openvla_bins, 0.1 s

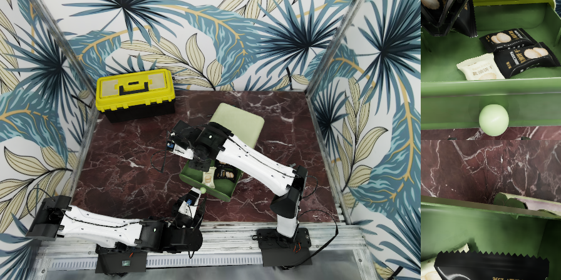R -33 60 796, -9 20 98, 24 -95 22, 41. L -43 197 783, 40 -55 73, 90 41 -18, 44. Camera 962, 1 -51 -86

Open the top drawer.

128 130 136 125 132 125 110 126 130 127 128 128 128 127
